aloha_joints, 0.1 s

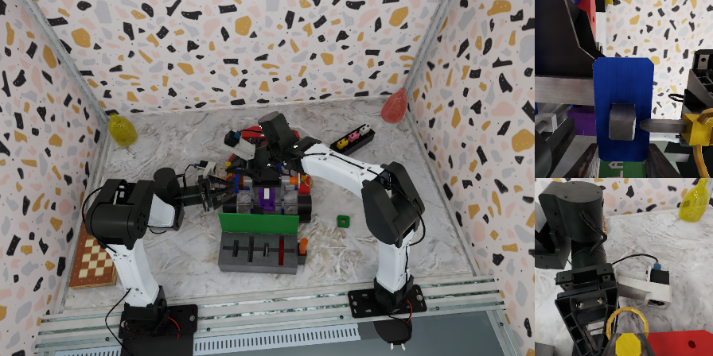R joints 36 110 85 -14 -39 -25, 352 90 181, 11 87 -48, 99 -14 -2, 14. L joints -8 114 36 69 76 -84, 321 93 114, 10 -99 -3, 5 -3 100, 36. Camera -157 17 910, 54 -3 -84, -8 -100 -2
[-0.135, 1.996, 0.620, 1.206, 1.329, -1.463, 0.39, 0.634, 1.926, 1.485, -0.238, -0.687, -0.441, 0.15]

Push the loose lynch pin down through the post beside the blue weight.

[-0.135, 1.996, 0.620, 1.206, 1.329, -1.463, 0.27, 0.635, 1.926, 1.449, -0.194, -0.681, -0.436, 0.00]
